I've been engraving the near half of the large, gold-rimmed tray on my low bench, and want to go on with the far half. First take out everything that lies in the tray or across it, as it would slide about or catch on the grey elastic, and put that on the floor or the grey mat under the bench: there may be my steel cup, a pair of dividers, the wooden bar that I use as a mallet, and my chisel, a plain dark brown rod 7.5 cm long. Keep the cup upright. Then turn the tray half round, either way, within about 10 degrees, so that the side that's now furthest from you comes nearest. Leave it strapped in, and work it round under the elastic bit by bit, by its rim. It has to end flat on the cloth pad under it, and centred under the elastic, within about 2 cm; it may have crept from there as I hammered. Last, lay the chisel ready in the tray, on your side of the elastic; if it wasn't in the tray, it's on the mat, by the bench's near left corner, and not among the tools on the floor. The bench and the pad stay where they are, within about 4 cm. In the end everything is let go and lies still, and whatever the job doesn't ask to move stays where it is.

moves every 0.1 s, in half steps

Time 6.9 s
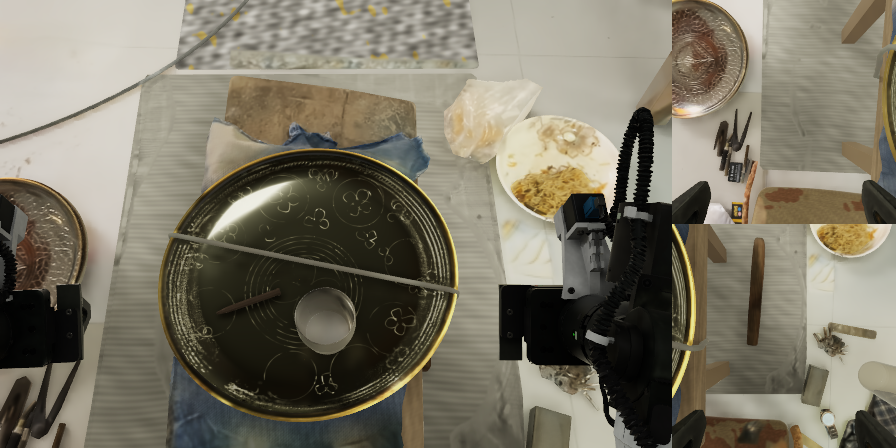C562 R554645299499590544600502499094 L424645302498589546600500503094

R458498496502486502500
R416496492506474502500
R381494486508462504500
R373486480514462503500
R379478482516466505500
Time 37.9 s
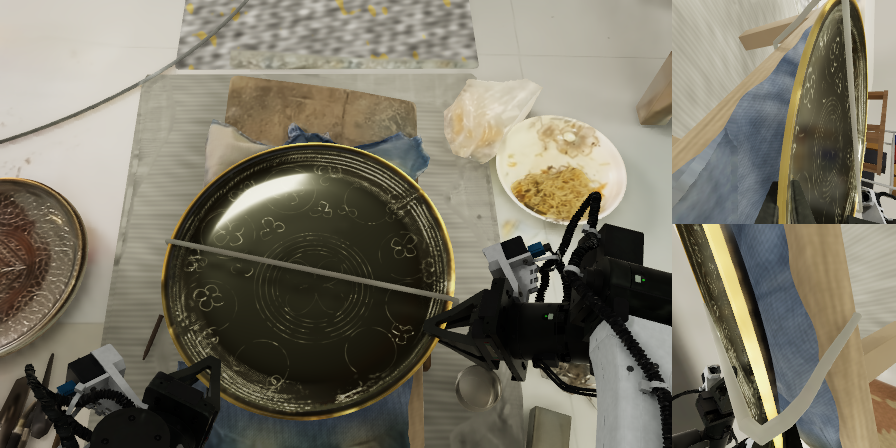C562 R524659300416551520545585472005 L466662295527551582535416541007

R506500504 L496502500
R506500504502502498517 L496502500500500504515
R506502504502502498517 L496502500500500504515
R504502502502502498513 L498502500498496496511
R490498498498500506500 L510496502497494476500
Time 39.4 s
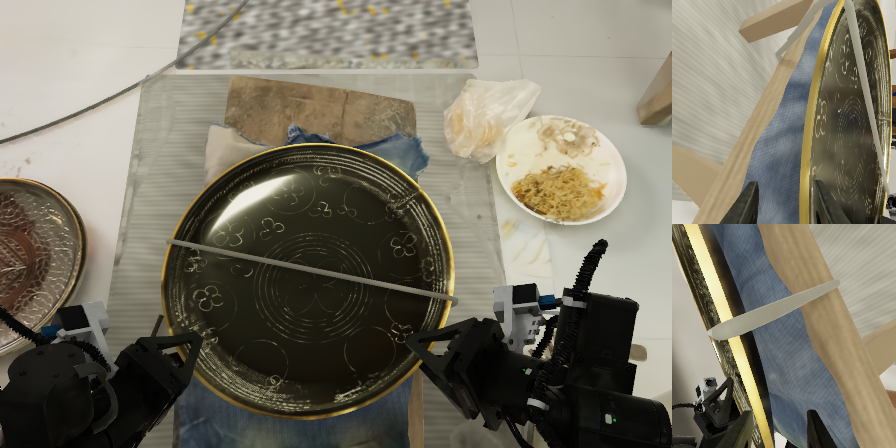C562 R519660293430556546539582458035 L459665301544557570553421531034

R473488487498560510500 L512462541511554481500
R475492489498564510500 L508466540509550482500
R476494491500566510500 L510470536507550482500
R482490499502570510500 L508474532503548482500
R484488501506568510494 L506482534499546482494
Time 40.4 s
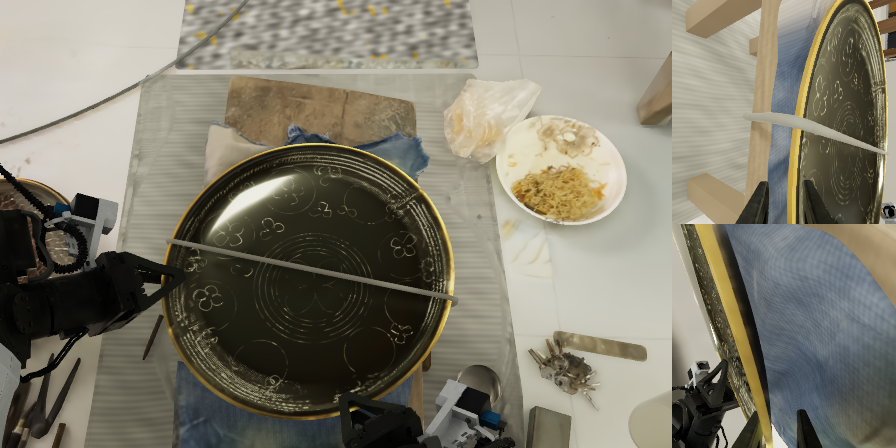C562 R501660280454554571519584449022 L454664320571555544561421502022

R500498510502516508492 L508488498491502480492
R502500510500512506500 L508488496489498481500
R502502506500508504500 L504490498489496481500
R500502504 L504490500487496481500
L504490500487494481500
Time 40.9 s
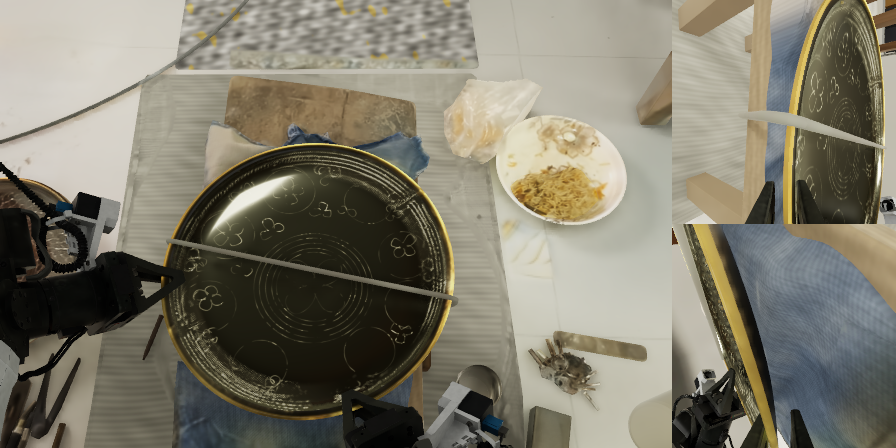C562 R501660282458553574514584448015 L454664319573554542559420500014

R496500502502502504486 L504490500489496483486
R496500500502500502486 L506492500491496484486
R498506496 L502496500494496490493
R498504496 L502496500500500498494
R498504496 L502498500504502504494
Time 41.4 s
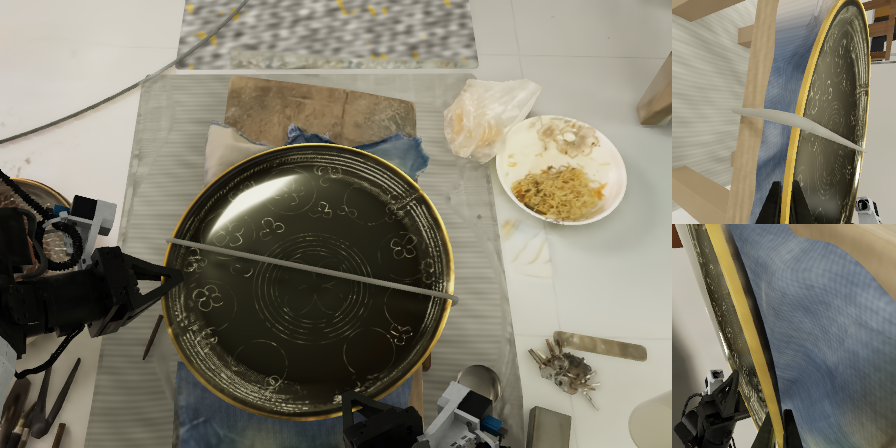C562 R501659282458551575512585449005 L455663319576551541552415509006

R498504498 L502498500506504504495
R498504498 L502498500506504504495
R518504505498482500496 L505498482506488504495
R539502512498468500496 L506496462506474504495
R549504518498454498496 L509496445506460506495
R551506519498448496496 L511498441504454508495
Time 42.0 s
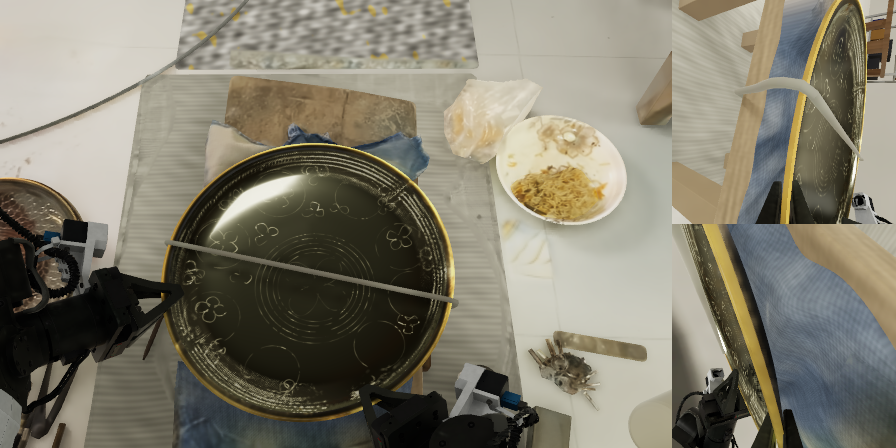C562 R507659284446551567519585451005 L455662313570550551549414516006

R549500526500448496496 L515500445504452508495
R550498532502448496496 L519502449504450508495
R548498538502448496496 L524502453504450508495
R546498540502446496496 L528502453504450508495
R542498538504450496496 L528504459504454508495
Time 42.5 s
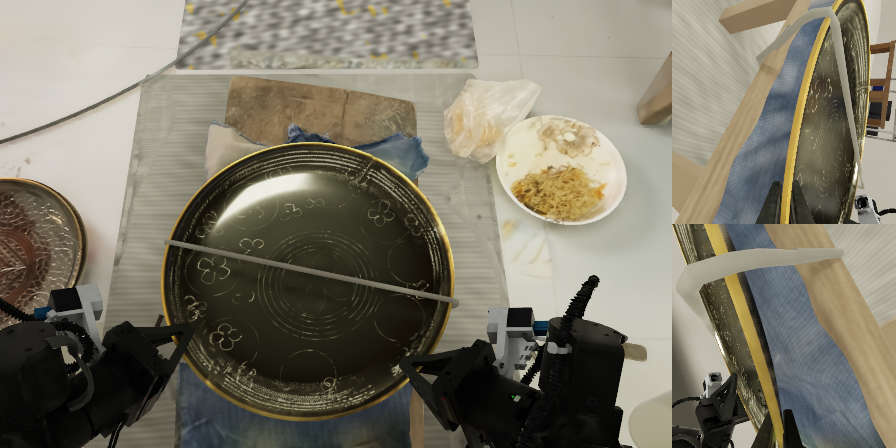C562 R518659291429552547534584458006 L459662302548552570544416533006

R534498532504454498496 L526504465506460506495
R525498523504460500496 L523506471506468506495
R515498511504472498496 L513506481506480506495
R512502509500478498496 L511506487504484508495
R512502507500480498496 L511506487504486508495
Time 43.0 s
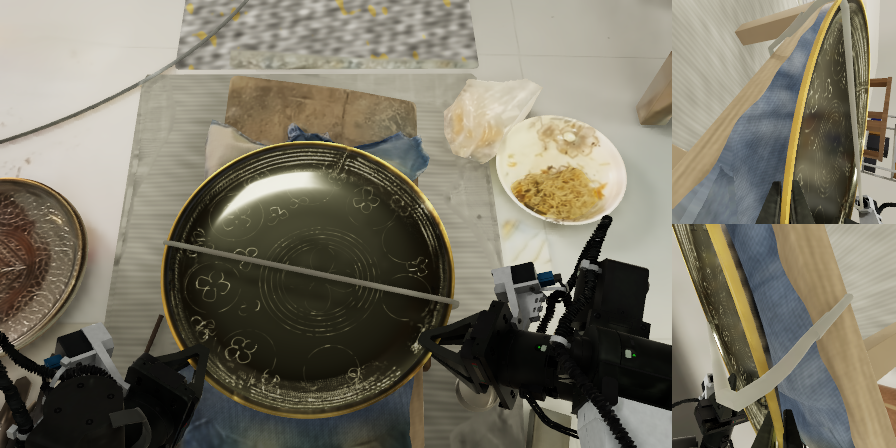C562 R523659297421552533541585466006 L463662297534553578538416540006

R515502511500480498496 L511506489504486508495
R514502509500482498496 L509506490504486508495
R512502509500482498496 L509506490504486508495
R513502511500482498496 L509506490504486508495
R510502509500482498496 L508506492504488508495
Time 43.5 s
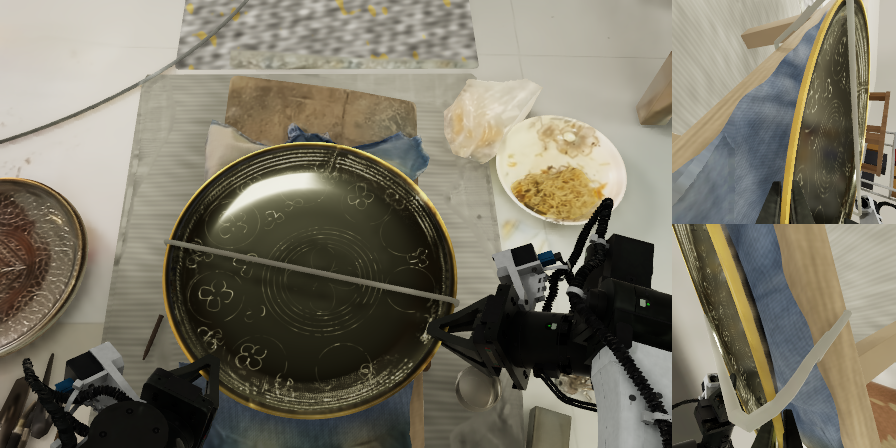C562 R525659300418552526544585470006 L466662294527553581534416543006

R508502506500488500496 L502502496506492508495
R506502502500492500496 L498500500506496510495
R506502502 L498500502506498510495
R506502502 L500500502506500508495
R506502502 L498500502506500508495
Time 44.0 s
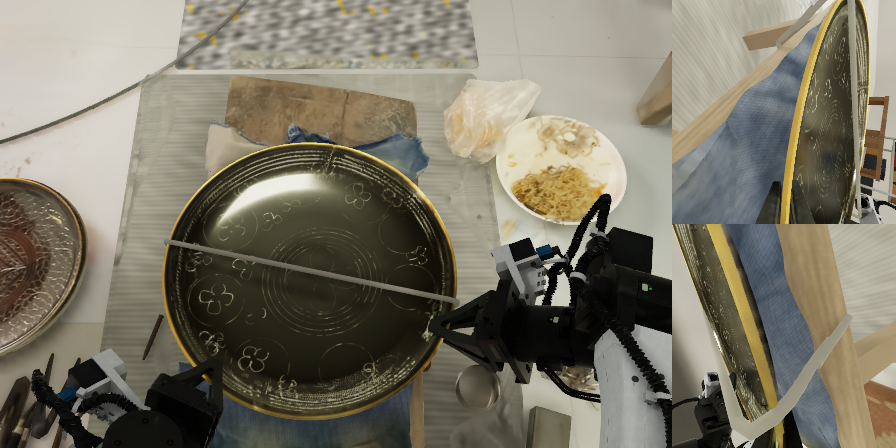C562 R525659300417551523545585471005 L467662294525552582533416544006

R504502502 L498500502504500508495
L498502502504500508495
L498502502504500508495
L498502502504502506495
L496502504502502506495
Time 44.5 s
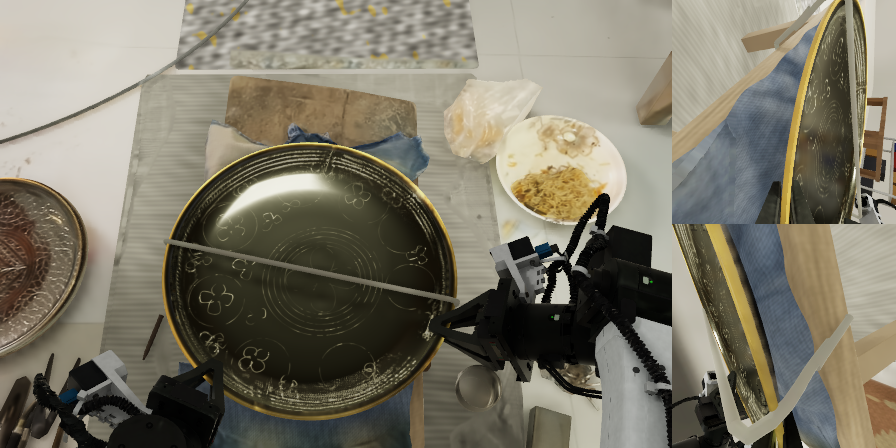C562 R526659300417551522544585472005 L467661294524551582533416543006

L498502504502502506495
L498502502502502506495
L498502502502502506495
R502500500502500498517 L498502502500502506516
R502500500502500498517 L498502502500502506516
R500500500500500498513 L498498502500498498512
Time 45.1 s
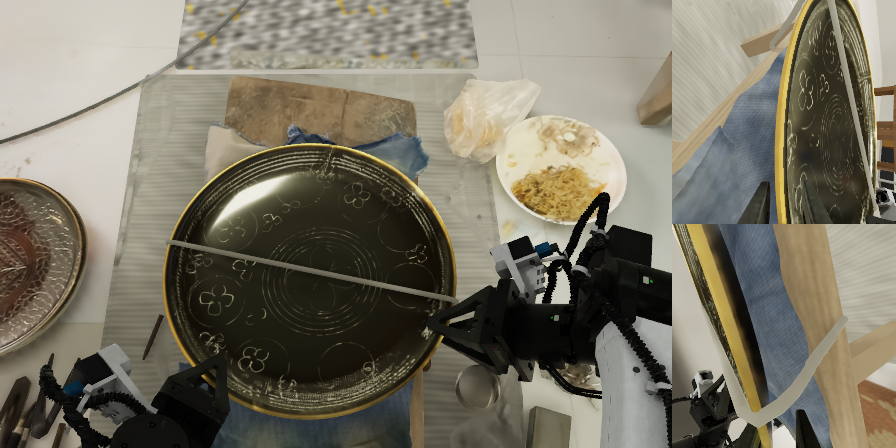C562 R526660300418553522547584473021 L467662294524552582546419538020

L498494502497488482500
R498496500 L498494502495486476500
L498494502495484476500
R498494502498512502500 L508492502495500476500
R494494502496520502500 L518490503493516476500
